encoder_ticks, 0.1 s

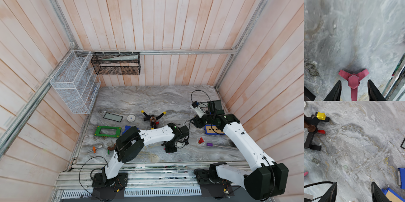R joints 9 67 57 -44 -15 -21, 297 -217 178, 51 34 -79, 56 -83 0, 52. L joints -65 120 92 -63 0 17, 163 -53 36, -1 1 -100, -99 -12 1, 41. Camera -117 59 880, 63 -1 -78, -2 -100 0
2146,2813,2695,1542,1877,1808,52,1305,3410,3091,1337,2047,2246,41

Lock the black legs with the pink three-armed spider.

2146,2813,2695,1542,1877,1808,53,1307,3408,3093,1345,2047,2236,40
